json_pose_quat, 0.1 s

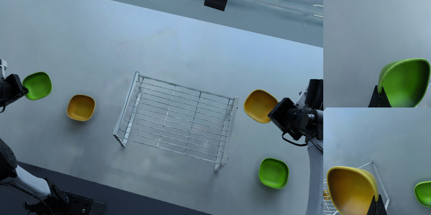R 389 -262 207, 33 26 -91, -39 -84 -38, 2. L 313 515 97, 39 -18 -90, 56 -74 39, 2. Camera 59 -15 1057, 31 8 -95, 25 -97 0
{"right": {"position": [0.389, -0.262, 0.207], "rotation": [0.170, -0.949, 0.229, -0.133], "gripper": 0.002}, "left": {"position": [0.313, 0.515, 0.097], "rotation": [0.153, 0.918, 0.329, 0.158], "gripper": 0.002}}

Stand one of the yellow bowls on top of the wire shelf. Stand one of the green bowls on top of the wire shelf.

{"right": {"position": [0.390, -0.260, 0.215], "rotation": [0.178, -0.950, 0.218, -0.138], "gripper": 0.000}, "left": {"gripper": 0.000}}
